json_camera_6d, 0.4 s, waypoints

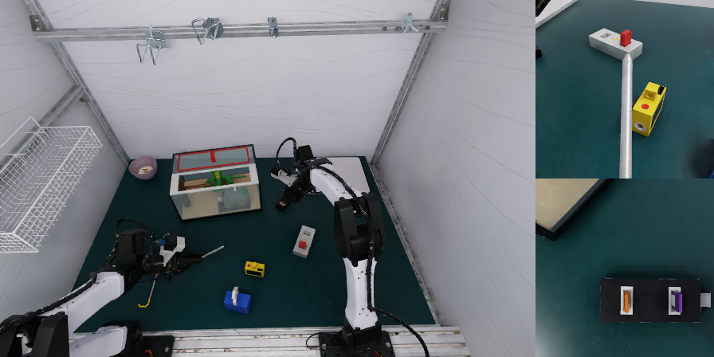R 77 68 963, -34 41 85, 61 -59 53, 19. L -211 241 773, 94 -2 35, 26 71 -65, 16. Camera 856, -2 -67 -74
{"right": {"position": [0.077, 0.068, 0.963], "rotation": [-0.714, -0.698, 0.052, 0.613, -0.588, 0.529], "gripper": 0.019}, "left": {"position": [-0.211, 0.241, 0.773], "rotation": [0.236, -0.704, -0.670, 0.263, 0.710, -0.653], "gripper": 0.016}}

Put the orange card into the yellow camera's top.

{"right": {"position": [0.072, 0.080, 1.002], "rotation": [-0.715, -0.696, 0.059, 0.615, -0.588, 0.525], "gripper": 0.018}, "left": {"position": [-0.211, 0.241, 0.773], "rotation": [0.236, -0.704, -0.670, 0.263, 0.710, -0.653], "gripper": 0.000}}
